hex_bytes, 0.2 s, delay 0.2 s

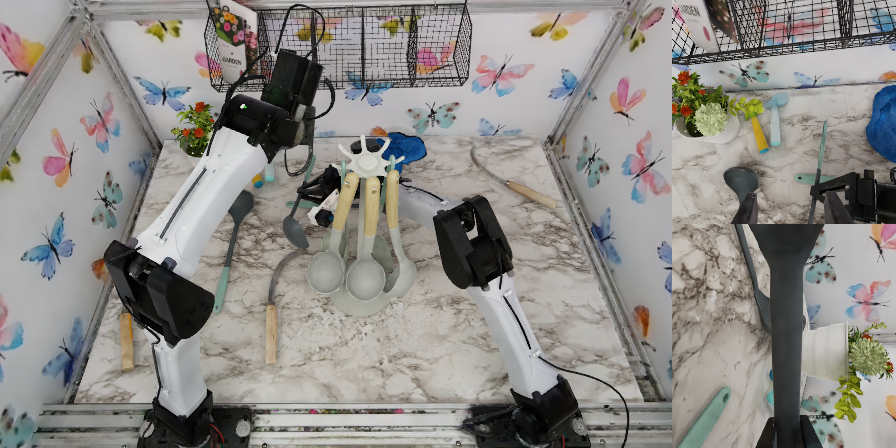R -92 746 601, -94 30 12, -27 -93 24, 12. L -108 505 584, -14 60 79, 98 17 5, 34. Camera 835, -2 83 56, 100 2 0

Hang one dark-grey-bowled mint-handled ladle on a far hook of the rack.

82E8F281572F85E672FFF8008008008008008009EF
